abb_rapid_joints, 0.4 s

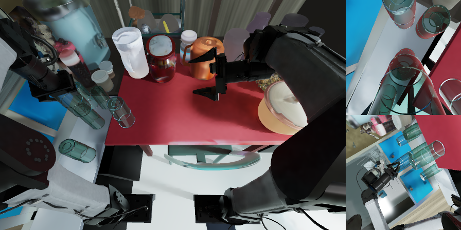R joints -8 101 91 -73 -71 32, 355 -66 267, 16 93 -32, -47 -21 -85, 92. L joints 29 106 102 -70 -4 2, 350 386 189, 21 19 -96, 47 -88 -7, 60. Camera 55 -5 553, 50 1 -86, 1 -100 -1
T_ROB_R: MoveAbsJ [-7.6,101.2,90.6,-73.4,-71.2,31.8], vmax, fine, tool0;
T_ROB_R: g_MoveTo 91.8;
T_ROB_L: MoveAbsJ [29.1,105.7,101.8,-70.0,-3.6,1.9], vmax, fine, tool0;
T_ROB_L: g_MoveTo 59.8;

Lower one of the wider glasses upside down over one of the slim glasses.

T_ROB_R: g_MoveTo 92.2;
T_ROB_L: MoveAbsJ [32.3,108.4,104.0,-71.4,2.7,22.3], vmax, fine, tool0;
T_ROB_L: g_MoveTo 19.4;
